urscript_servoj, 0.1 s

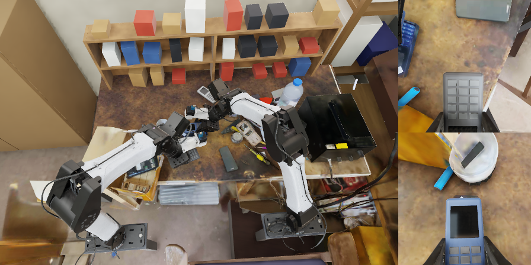R joints 26 129 96 -38 -35 -59, 399 -2 60, -2 64 -77, 100 2 -1, 44. L joints -41 95 66 -45 9 29, 250 57 103, 11 -30 -95, -95 -31 -1, 44. Camera -86 19 914, 47 -3 -88, -7 -100 -1
servoj([0.4616, 2.2463, 1.6792, -0.6708, -0.6183, -1.0289]) # right
rq_move(137) # right
servoj([-0.7157, 1.6547, 1.1590, -0.7885, 0.1565, 0.5131]) # left
rq_move(137) # left

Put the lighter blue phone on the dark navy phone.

servoj([0.4749, 2.2762, 1.6687, -0.6219, -0.5985, -0.9952]) # right
rq_move(165) # right
rq_move(166) # left
